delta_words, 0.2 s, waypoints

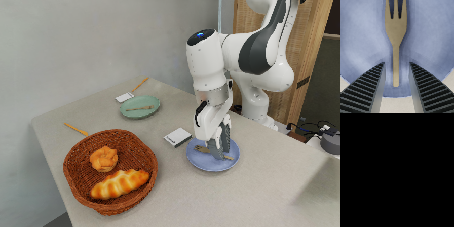R 113 492 478, 15 99 -8, 53 -1 85, 37. Camera 514, -6 56 83, 99 11 0

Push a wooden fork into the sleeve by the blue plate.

R left 2 away 2 tipaway 0 close 1
